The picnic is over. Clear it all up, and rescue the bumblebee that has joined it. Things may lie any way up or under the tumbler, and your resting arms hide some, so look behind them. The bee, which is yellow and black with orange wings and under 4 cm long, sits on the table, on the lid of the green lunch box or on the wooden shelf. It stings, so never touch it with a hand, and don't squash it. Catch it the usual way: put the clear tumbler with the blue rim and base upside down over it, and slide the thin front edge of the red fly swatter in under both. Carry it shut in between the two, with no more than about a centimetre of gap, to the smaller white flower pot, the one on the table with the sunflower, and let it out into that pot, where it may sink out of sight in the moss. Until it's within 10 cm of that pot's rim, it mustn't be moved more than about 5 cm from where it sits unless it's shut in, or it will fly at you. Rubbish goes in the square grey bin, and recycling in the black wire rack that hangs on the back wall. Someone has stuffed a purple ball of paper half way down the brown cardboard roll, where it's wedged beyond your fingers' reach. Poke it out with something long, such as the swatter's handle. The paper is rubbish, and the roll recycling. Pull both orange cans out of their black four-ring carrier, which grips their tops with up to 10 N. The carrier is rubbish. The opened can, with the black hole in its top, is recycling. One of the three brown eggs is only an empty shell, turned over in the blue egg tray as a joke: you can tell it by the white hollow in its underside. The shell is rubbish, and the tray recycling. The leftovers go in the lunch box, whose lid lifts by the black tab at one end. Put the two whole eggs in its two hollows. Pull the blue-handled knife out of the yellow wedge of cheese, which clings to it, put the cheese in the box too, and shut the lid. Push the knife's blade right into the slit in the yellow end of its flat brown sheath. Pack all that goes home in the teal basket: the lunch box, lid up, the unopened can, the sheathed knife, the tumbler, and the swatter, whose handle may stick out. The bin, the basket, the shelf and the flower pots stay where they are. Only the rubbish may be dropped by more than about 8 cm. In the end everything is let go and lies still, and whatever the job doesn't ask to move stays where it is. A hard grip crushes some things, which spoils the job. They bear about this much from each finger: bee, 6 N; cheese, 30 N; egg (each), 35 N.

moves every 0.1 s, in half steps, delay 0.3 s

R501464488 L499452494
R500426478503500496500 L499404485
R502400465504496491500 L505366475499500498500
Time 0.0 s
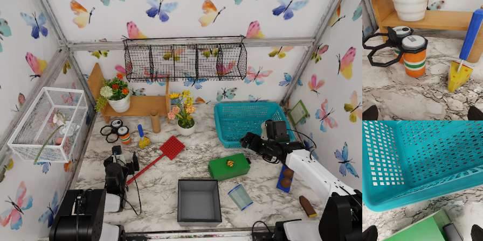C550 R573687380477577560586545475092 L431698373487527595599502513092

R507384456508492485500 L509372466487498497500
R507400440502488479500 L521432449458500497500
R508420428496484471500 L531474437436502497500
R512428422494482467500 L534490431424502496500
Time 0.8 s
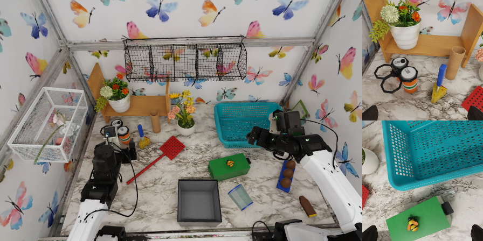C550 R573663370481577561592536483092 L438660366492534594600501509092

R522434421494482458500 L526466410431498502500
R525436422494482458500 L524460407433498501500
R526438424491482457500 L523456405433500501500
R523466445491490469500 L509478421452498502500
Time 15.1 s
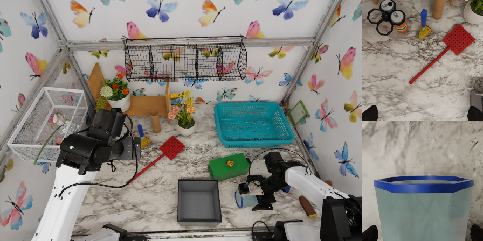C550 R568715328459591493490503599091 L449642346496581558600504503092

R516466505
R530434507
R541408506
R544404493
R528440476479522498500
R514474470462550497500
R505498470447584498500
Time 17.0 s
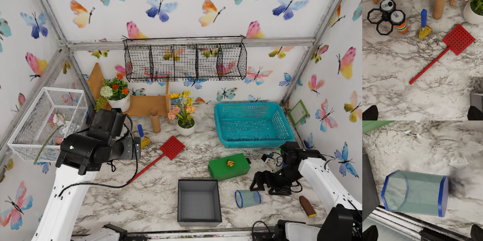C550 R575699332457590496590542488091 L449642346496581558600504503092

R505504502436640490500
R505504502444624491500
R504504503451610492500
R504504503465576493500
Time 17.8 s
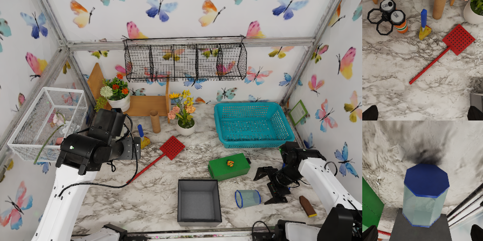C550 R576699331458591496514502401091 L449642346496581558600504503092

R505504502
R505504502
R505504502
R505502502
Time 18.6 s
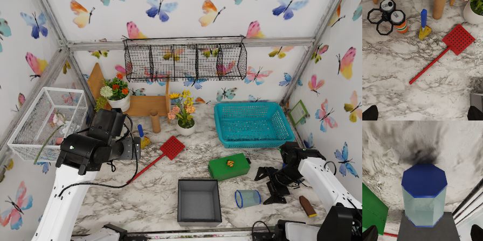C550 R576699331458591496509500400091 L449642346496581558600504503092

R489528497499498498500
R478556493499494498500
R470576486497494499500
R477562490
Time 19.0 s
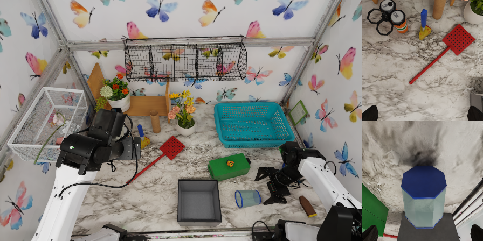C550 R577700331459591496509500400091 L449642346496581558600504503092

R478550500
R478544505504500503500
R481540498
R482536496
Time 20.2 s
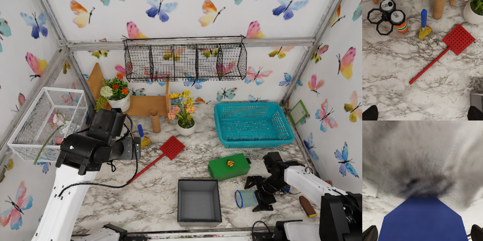C550 R570717330460592495512499401091 L449642346496581558600504503092

R498492501
R498492501
R498492501
R499494498
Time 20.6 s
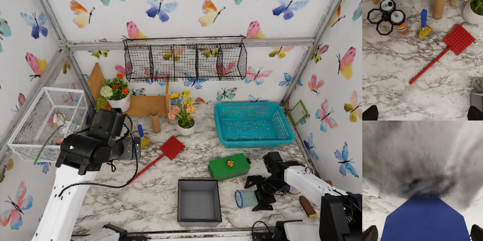C550 R570717330460592495510499401091 L449642346496581558600504503092

R499494498
hold
hold
hold
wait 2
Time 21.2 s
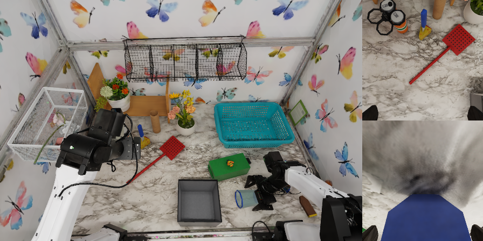C550 R570716330460592496510500401091 L449642346496581558600504503092

R498500501501500502460 L500500500500500500462
R498500501501500502460 L500500500500500500462
R498500501500500500460 L500500500500500500480
R498500501500498500460
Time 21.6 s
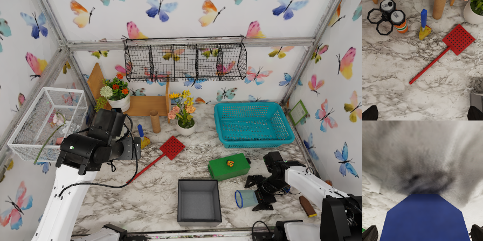C550 R570716330460592496510500401082 L449642346496581558600504503083

R498500501501500502460
R498500501500500500460
R498470501502498499490 L502514504501506497500
R498440501 L503528505503512496500
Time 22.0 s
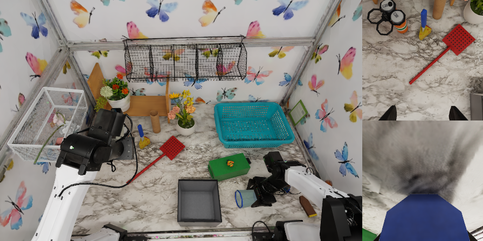C550 R570716330460592496510500401061 L449642346496581558600504503054

R497426499504496498490 L505532506503516494500
R498432492508488489490 L506528511510520493500
R501448479510482481490 L508526516514522493500
R503466485518478473490 L509532518515524494500
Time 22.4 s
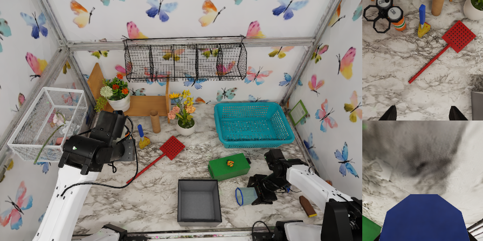C550 R570708333460592500510505401061 L448647346497583556600503500054

R507476496526478468490 L508532520515526494500
R508482507533478467490 L509532522517526494500
R509484518537478467490 L508530525517526494500
R510484520537478467490 L512530523520528494500
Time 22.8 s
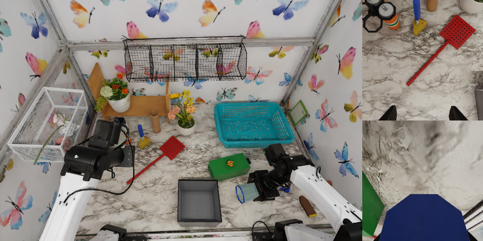C550 R568701331466594504521512403061 L448654346503582557600502493054

R511486521538480465490 L510528524520528494500
R514490518538480465490 L512528523520528494500
R516494519537480463490 L510526524520528494500
R517494520540480464490 L512526523520528494500
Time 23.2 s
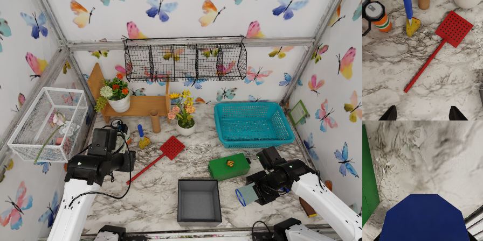C550 R567698330478597514538522410061 L448662348510580559599500483054

R517494520539478462490 L512528523520528494500
R516492523542476463490 L512528523520528494500
R516488526543476462490 L512528523520528494500
R516486528544476464490 L510530524517528494500
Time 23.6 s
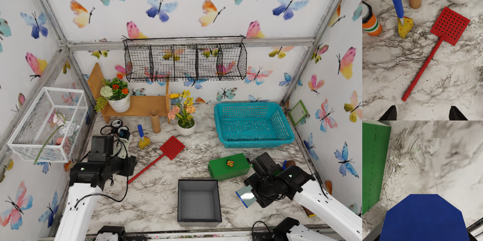C550 R567696330489596527554529421061 L447671350518578560596499473054

R516484528546476463490 L510534524517528494500
R515480528546478463490 L510534524517528494500
R513478529546478463490 L511536521517528494500
R513476529549478464490 L511532521519528493500
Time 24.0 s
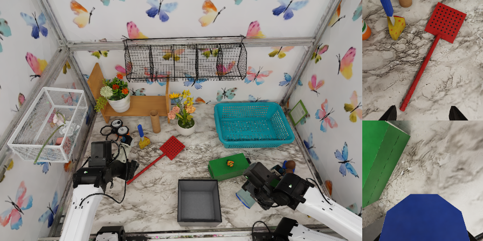C550 R567693331497590544572532438061 L447680352526575560593498463054

R515476528549478464490 L509530522520528494500
R512474528549478464490 L508530520520528494500
R511472530551478464490 L510530520520528494500
R510470528551478464490 L510530520520528494500
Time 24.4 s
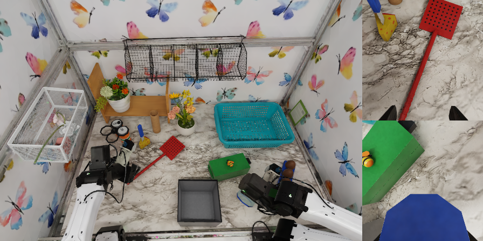C550 R566691332501582557583531454061 L448688353533573559589496455054

R509468527551478464490 L510530520520528494500
R508464528552478466490 L508530520519528493500
R507464526552478466490 L509530518519528493500
R506464524551478467490 L509528518520528492500
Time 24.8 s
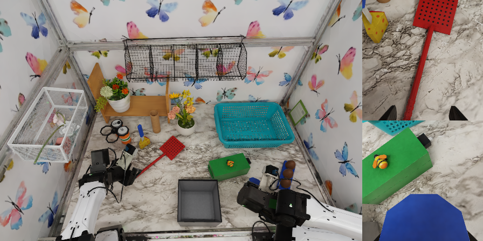C550 R566689332503570571593525472061 L448696355540571558584497446054

R505462522549480468490 L510524515520526494500
R505466522543486474490 L509514513520522494500
R504468521538490478490 L508508512518518495500
R502472517535492480490 L507506510515516494500
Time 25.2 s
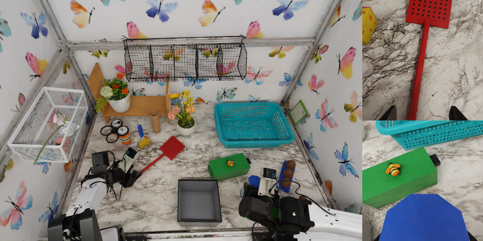C550 R566686333499556583598516490061 L448704357548568556578497437054

R501474515532492483490 L506508508512514494500
R502476512530492484490 L506510503510514493500
R502476512528494485490 L506510503510512493500
R501478511525496487490 L507502501508510494500
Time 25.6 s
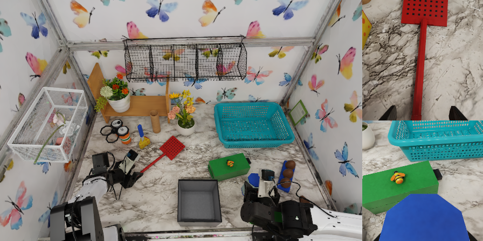C550 R566684335497546589600508500061 L448707358552565555573500432054

R504478512519502493490 L504494503506506495500
R507476510515506499490 L503488505505504497500
R507478510514506502490 L503490505
R507478510514508502490 L502490504
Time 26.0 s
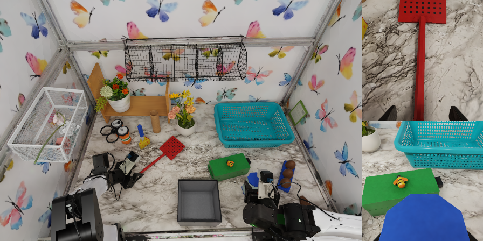C550 R565682335494540591600502505061 L448710359554564555571501429054

R507478510514508502490 L503490505
R505480509513506500490 L502490504
R505480509513506500490 L502490504
R505480509513506500490 L503490505
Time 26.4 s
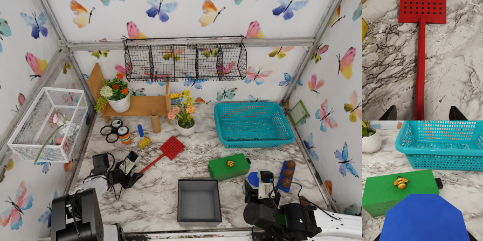C550 R565682335494540592600502506061 L448710359554564555571501429054

R505482509512506501490 L502490504
R503486505509506500490 L500492504
R502492504506504499490 L501496502
R501496502
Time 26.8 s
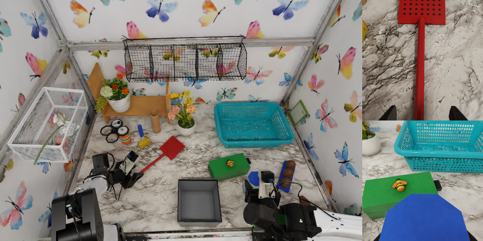C550 R566681336495538593600502505061 L448709359554563555570502429054

hold
hold
hold
hold
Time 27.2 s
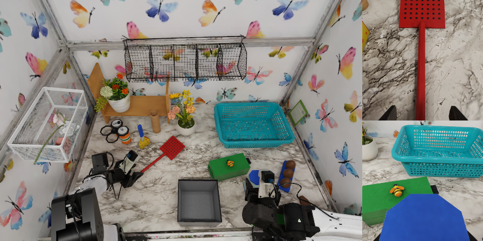C550 R566679336497534594600500503061 L448708360555562555570502428054

L515520512497498499500
L527536522
L533546528496498500500
L520538521496494502500
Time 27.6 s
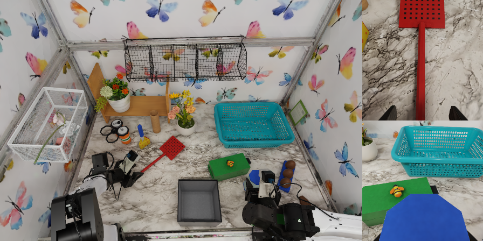C550 R566679336498534594600501502061 L448709360555562556570502428054

L512528523499492503500
L511524521500492504500
L514526518500494504500
L508522512497494504500
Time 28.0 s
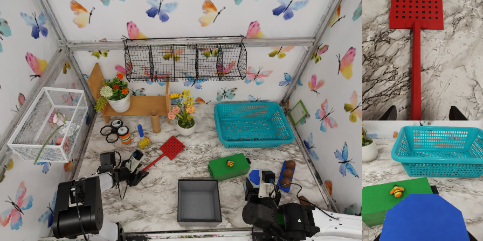C550 R566679336498534594600501502061 L454714364558562553568499427054

L504518512500492504500
L502516512500492504500
L505516513500494504500
L504518512499494503500
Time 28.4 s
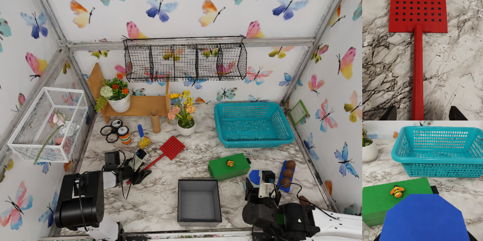C550 R566679336498534594600501502061 L456716366558562553568500427054

L505516513499494503500
L503512514500496504500
L501506511500496504500
L498502510502494504500
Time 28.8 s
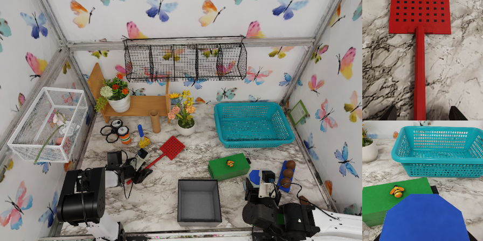C550 R566679336498534594600501502061 L457718368557562554569500427054

L497502508502494504500
L498504505500496504500
L497506504500496504500
L498506501
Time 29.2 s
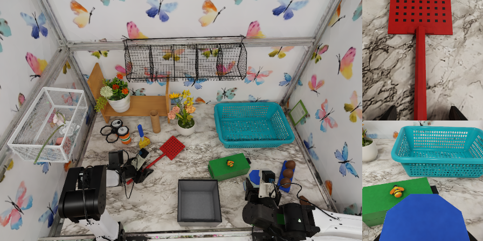C550 R566679336498534594600501502061 L458719369557562554569500427054

L496504502
L497504499
L500504496
L500504496
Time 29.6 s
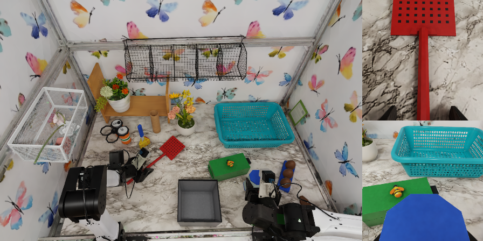C550 R566679336498534594600501502061 L457719370555562556570502428054

L500502496
L502502495
L502502495
L501502497
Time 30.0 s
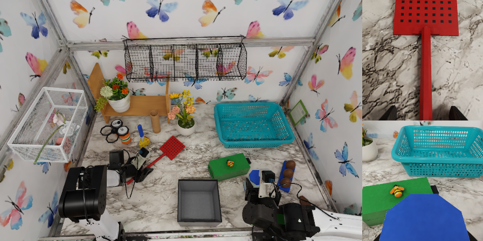C550 R566679336497534594600501502061 L457719370555562556570502429054

hold
hold
L502500499500500500460
L502500499498500501460
L502500499498500501465
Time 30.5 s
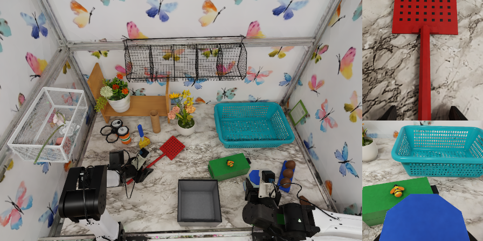C550 R566679336497534594600501502061 L457719370555562556570502429054

L499500498498500501485
L497500499498500501489
L497500499500500500489
L497500499500500500489
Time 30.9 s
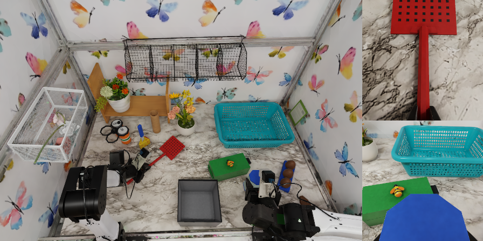C550 R566679336497534594600501502061 L457719369555562555570502429012

L497454506503500501490
L497408513505500502490
L515384503504510507490
L531378495503518514490
L551410467492528520490
L558440447482532525490
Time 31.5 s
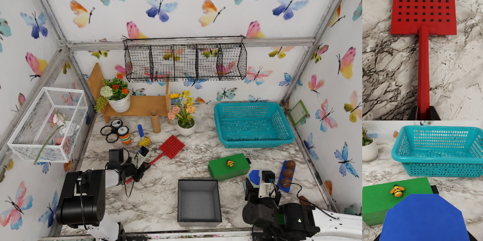C550 R566679336497534594600501502061 L457713370555563555570502429012

L556452439479534529490
L555448440482534530490
L552448444483536532490
L550450445483536532490
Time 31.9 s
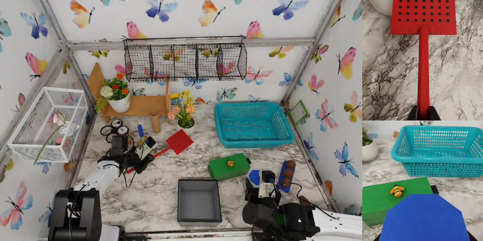C550 R566679336497534594600501502061 L466697368556569547559507419012

L549448446483536532490
L547454447481534532490
L546456445481534532490
L546454445481534532490
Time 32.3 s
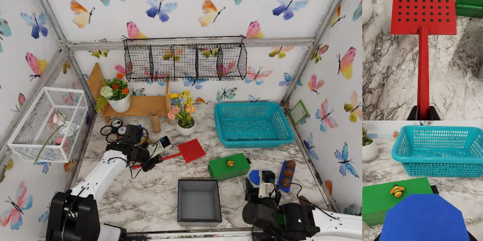C550 R566679336497534594600501502061 L477688361553580530541507409012

L523476457485522523490
L501498470487508514490
L484512481490500507490
L487508493496498505490
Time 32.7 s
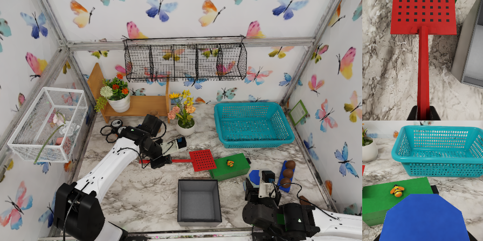C550 R566679336497534594600501502061 L487679354545588514522505402012

L491506500
L494504501
L496504502
L496504502
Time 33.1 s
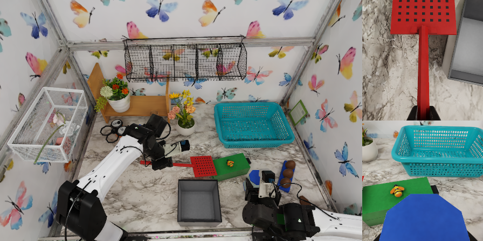C550 R566679336497534594600501502061 L487680351541591509519502402012

L496502502
hold
hold
hold
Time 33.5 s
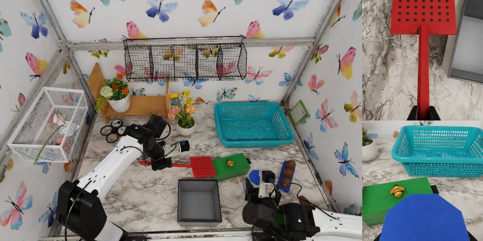C550 R566679336497534594600501502061 L487680351540591509520501402012

hold
R486506525499498503490
R471510553496496505490
R460516575496494505490
R452514556498486501490
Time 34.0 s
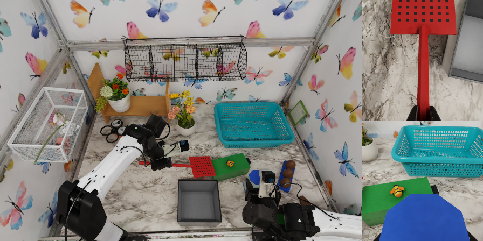C550 R566679336497534594600501503061 L486680351540591509520501402012

R439496556501482506490
R435482563505482513490
R442474579505490518490
R446470566507490519490
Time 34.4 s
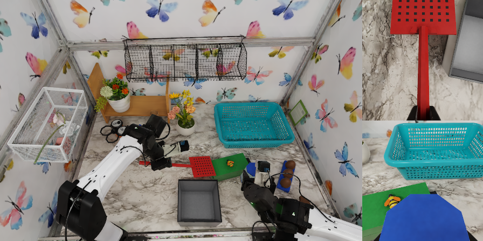C550 R565681345500537593600503499061 L486680351540591509520501402012

R442462571509488522490
R443462577510490524490
R447464581510492524490
R459494560507492519490
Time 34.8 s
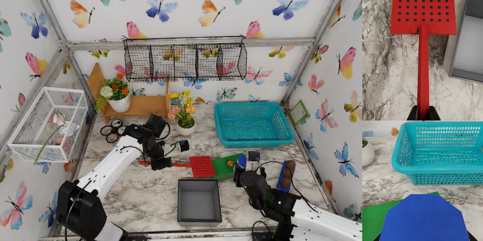C550 R559682355498540592600503501061 L486680351540591509520501402012

R471522535507490514490
R482530518508492512490 L520516508
R491540509506494508490 L538534517
R494536505506496508490 L552532523501500497490
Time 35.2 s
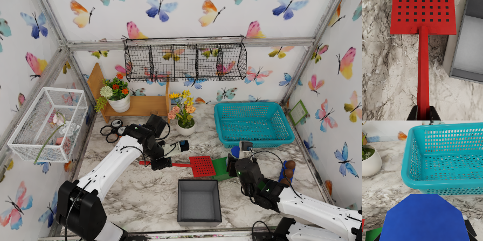C550 R554682365495540592600509502061 L487680351540591509520501402012

R495528507506498508490 L561520527503498496490
R495516507506498508490 L558510526505496497490
R497510504504498507490 L558502524505496497490
R501510502 L558500526505494497490
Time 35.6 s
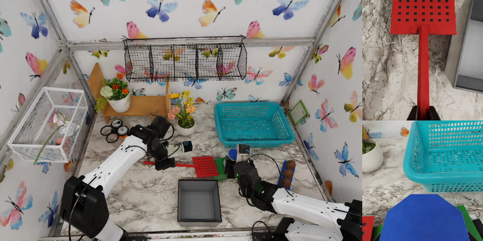C550 R553689366493540592599510504061 L491684353541591509518501402012

R500512500 L558500526505494497490
R500510500 L557500523504494500490
R500512500 L557500523504494500490
R502510499 L558498522504494500490
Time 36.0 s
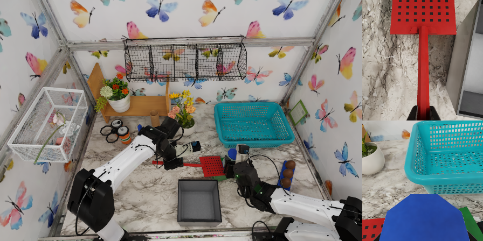C550 R552689366492538592599511504061 L499686355542590509518502402012

R500512500 L558500522504494498490
R498512496 L563504522
R495514494496496497490 L562504520
R496516493495496496490 L552502518
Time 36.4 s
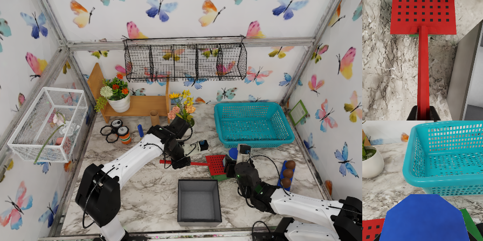C550 R553689367493535593599514503061 L506687356542590510519502402012

R498518492495496496490 L548502515
R498518492493496495490 L549500513502498499490
R498518492493496495490 L549500513
R498520492492496493490 L550502510
